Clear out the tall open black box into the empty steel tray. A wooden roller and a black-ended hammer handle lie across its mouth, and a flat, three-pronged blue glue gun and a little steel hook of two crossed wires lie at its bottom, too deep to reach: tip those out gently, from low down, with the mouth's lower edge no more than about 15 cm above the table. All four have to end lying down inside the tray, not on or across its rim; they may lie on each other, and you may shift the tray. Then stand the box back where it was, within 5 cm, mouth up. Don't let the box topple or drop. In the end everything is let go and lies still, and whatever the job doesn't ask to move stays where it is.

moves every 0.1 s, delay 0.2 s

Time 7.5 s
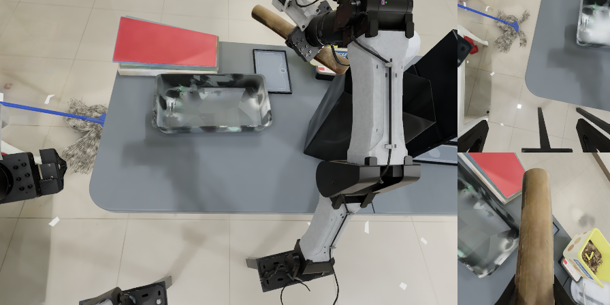C565 R541600373473572564556458571032 L424603285487587547598503521095

R433550532512463501490
R434553530513463502490
R435556527515463503490
R436558524515464504490
R441563521516467505490
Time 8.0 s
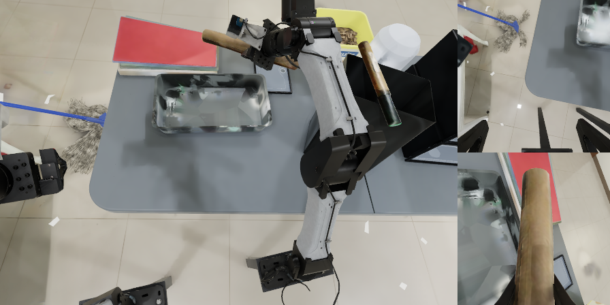C565 R517622384446566552521450584032 L424603285487587547598503521095

R445567520516470506490
R460574515511479505490
R471577513508487504490
R484571504503493502490
R492562499500497501490
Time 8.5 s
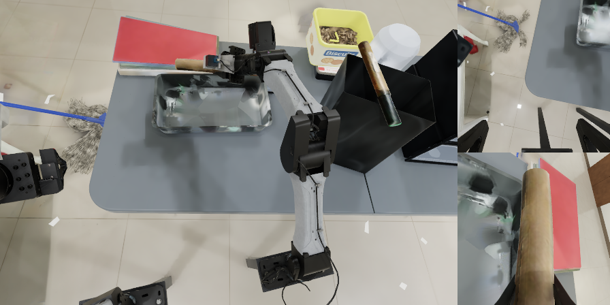C565 R499656391429558539496441581032 L424603285487587547598503521095

R495545494498498501490
R496533492497498501490
R495520493497498501490
R495514494497498501490
R496512493497498501490
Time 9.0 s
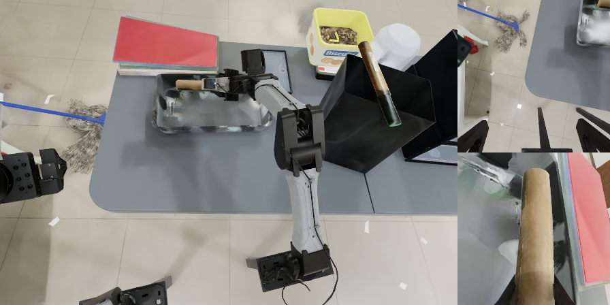C565 R499669391429559538496442581032 L424603285487587547598503521095

R496512493497498501490
R496512493497498501490
R496513492496498501490
R496512492496498501490
R497510494497499500490
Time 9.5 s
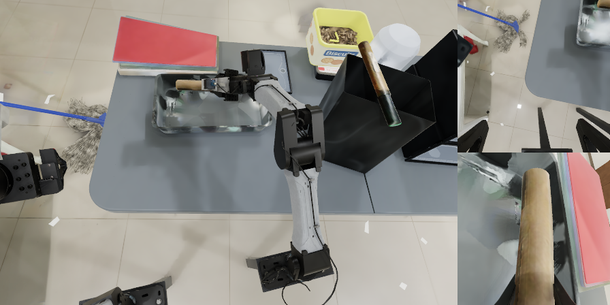C565 R499670391428559537495442581032 L424603285487587547598503521095

R498506496
R499501498
hold
R501498500
hold
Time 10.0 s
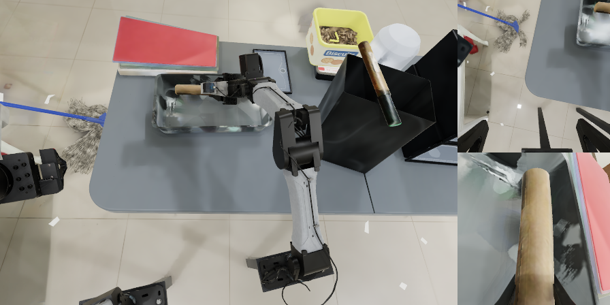C565 R498673389428560535494444583032 L424603285487587547598503521095

R501498501
R500497501
R500497501
R500497501
R501497501
R500497501
R500497501500500500514
R500497501500500500514
R500498501500500500513
hold
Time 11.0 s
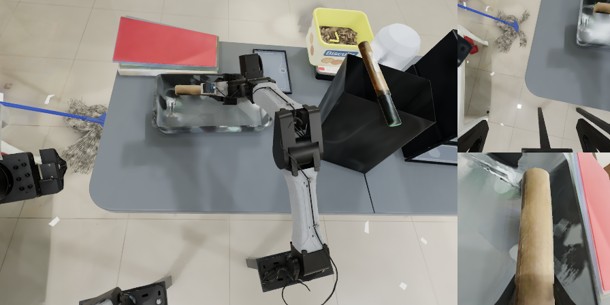C565 R498672389427559536495443582044 L424603285487587547598503521095

R501501499
R501501499
R504497495497500499500
R506493491495500499500
R512477486493500499500
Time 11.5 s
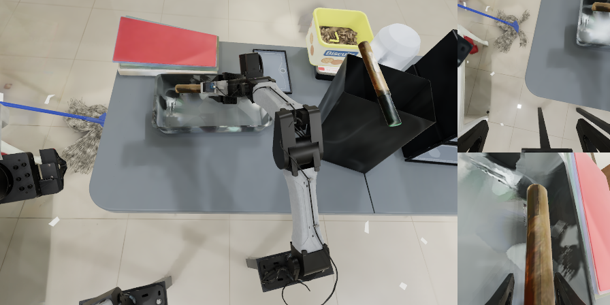C565 R498672389428559535494444583045 L424603285487587547598503521095

R518459482492501498500
R532439481490509498500
R546420485491517498500
R559414485490524498500
R566423480488529498500
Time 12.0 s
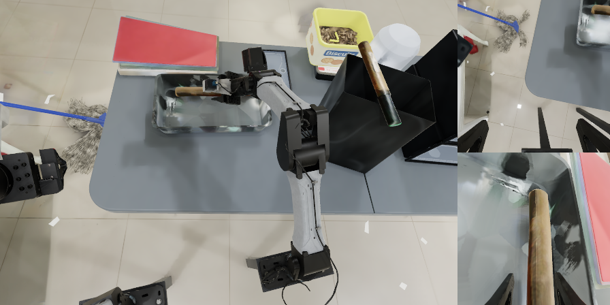C565 R503661383430565531497455589045 L424603285487587547598503521095

R569440474484531498500
R569454469481533498500
R569460468481534498500
R569459466483535499500
R570455465486536499500
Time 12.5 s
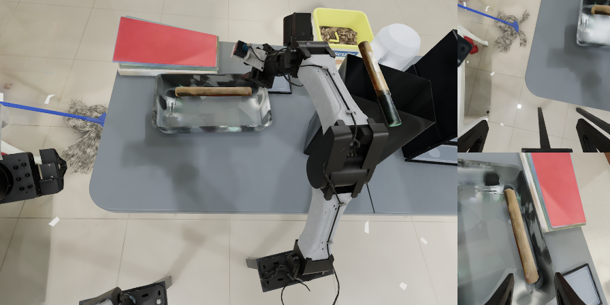C565 R530629375447572545532468589045 L424603285487587547598503521095

R570450465488537499500
R570447466491538500519
R569448465492538500519
R569452462493539501510
R569455461494539501500
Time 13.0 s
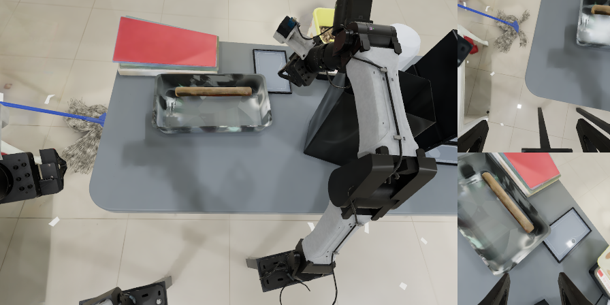C565 R556610364469578555569479570063 L424603285487587547598503521095

R568459459496540501500
R568461458497540502500
R565468460498538502500
R563472464500536503500
R554483470500530503500
